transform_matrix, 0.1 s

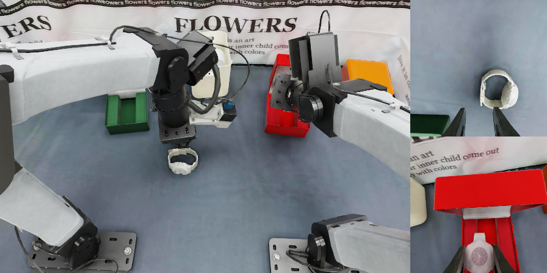R 325 -181 112, 69 -4 -72, -13 -99 -7, 32. L 226 51 74, 5 -7 -100, -99 -17 -4, 33. Camera -84 -15 607, 50 3 -86, 4 -100 -1
right matrix: 0.712 -0.133 0.690 0.325 -0.141 -0.989 -0.045 -0.181 0.688 -0.066 -0.723 0.112; gripper: 0.032
left matrix: 0.163 -0.985 0.048 0.226 -0.984 -0.166 -0.065 0.051 0.072 -0.036 -0.997 0.074; gripper: 0.033

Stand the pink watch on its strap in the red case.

right matrix: 0.690 -0.117 0.714 0.326 -0.080 -0.993 -0.085 -0.190 0.719 0.002 -0.695 0.108; gripper: 0.027
left matrix: 0.157 -0.988 -0.007 0.224 -0.988 -0.157 0.002 0.057 -0.003 0.006 -1.000 0.067
